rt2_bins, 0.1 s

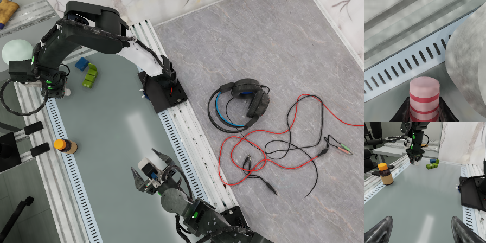R -188 44 139, -32 92 -24, 94 34 1, 81. L -408 444 19, -27 13 -95, 47 88 -1, 32. Camera -106 -60 876, 10 23 -97, 91 -41 0

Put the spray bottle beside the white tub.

0 128 128 128 128 128 128 43 128 128 128 128 128 128 202
